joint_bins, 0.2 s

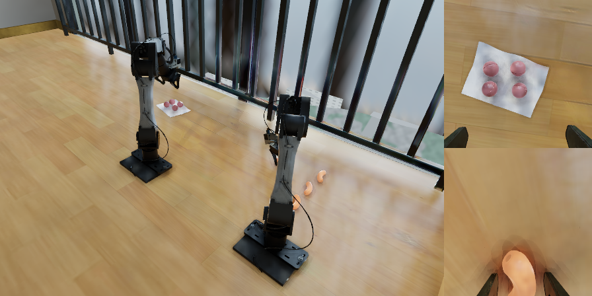R joints 30 128 97 -60 0 -44, 363 -100 14, -2 -1 -100, 96 -27 -1, 44. L joints 43 111 100 -60 13 32, 351 582 160, 39 5 -92, 15 -99 0, 92. Camera -545 -564 788, 61 54 -58, 67 -75 1

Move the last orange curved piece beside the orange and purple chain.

128 128 128 128 128 128 0 128 128 128 128 128 128 255
